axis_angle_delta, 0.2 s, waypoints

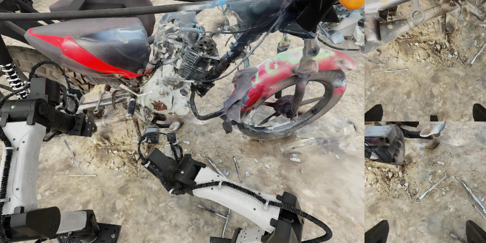R 237 -8 408, 73 10 -68, 18 -98 5, 79. L 273 325 499, 50 0 -87, 1 -100 0, 94. Camera -111 -57 1040, 64 4 -76, 10 -99 3

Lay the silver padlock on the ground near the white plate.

right position: 1.4 4.7 0.6; rotation: 0.57 -0.61 -0.55 4.4; gripper: 7.9
